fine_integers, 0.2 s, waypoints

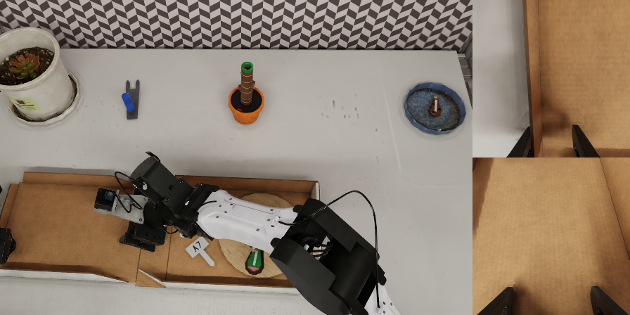R 282 215 16, 6 71 -71, 100 -8 0, 71. L 230 456 24, 25 2 -97, -5 -100 -3, 37. Camera -1 -5 851, 46 1 -89, 1 -100 0
28216,21456,1598,-18401,-16940,-7621,7121,23033,45617,2359,-30902,763,-3862,3670

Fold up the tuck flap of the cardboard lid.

28070,21323,1318,-18503,-17081,-7401,7030,22947,44438,2565,-31278,827,-3935,3608
